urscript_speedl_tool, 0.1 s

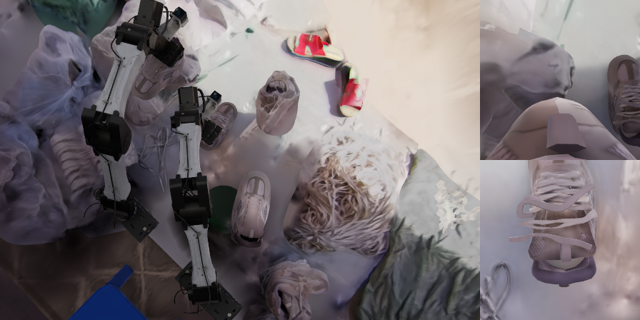R -122 1421 371, 11 97 20, 81 3 -59, 94. L -200 1236 553, 25 93 27, 77 -2 -64, 66. Camera 1647, 0 98 18, 100 0 0

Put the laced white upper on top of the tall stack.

speedl(in_tool([-0.007, -0.006, 0.028, 0.01, 0.00, -0.04]), a=5) # right
rq_move(0) # right
speedl(in_tool([0.000, 0.000, 0.000, 0.00, 0.00, 0.00]), a=5) # left
rq_move(185) # left
